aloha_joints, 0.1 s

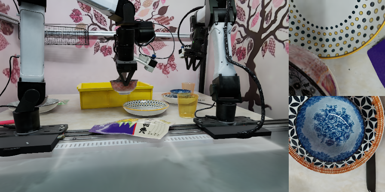R joints -10 110 108 -86 -12 -31, 366 -337 191, 6 18 -98, 36 -92 -15, 43. L joints -70 96 78 -67 -15 17, 152 18 144, 29 0 -96, -95 -7 -29, 4. Camera -530 57 216, 97 -16 -18, -16 -99 0
[-1.228, 1.670, 1.369, -1.163, -0.257, 0.299, 0.04, -0.172, 1.924, 1.890, -1.496, -0.201, -0.542, 0.47]

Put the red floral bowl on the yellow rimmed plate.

[-1.253, 1.791, 1.510, -1.165, -0.270, 0.382, 0.00, -0.172, 1.924, 1.890, -1.496, -0.201, -0.542, 0.47]
